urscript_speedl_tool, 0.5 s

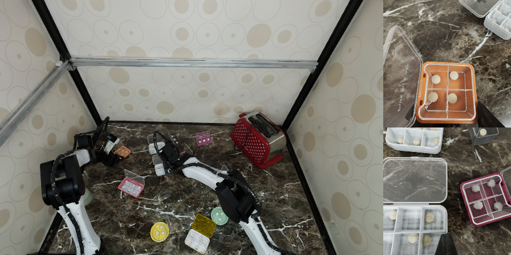R -81 849 507, -17 84 51, 95 0 32, 3. L -379 864 580, 45 70 55, 81 -4 -59, 70. Camera 900, 1 74 67, 100 -1 0

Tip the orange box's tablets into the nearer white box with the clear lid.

speedl(in_tool([-0.003, 0.012, -0.016, 0.22, -0.16, -0.15]), a=5) # right
rq_move(255) # right
speedl(in_tool([0.087, 0.082, -0.001, -0.05, -0.11, 0.40]), a=5) # left
rq_move(78) # left
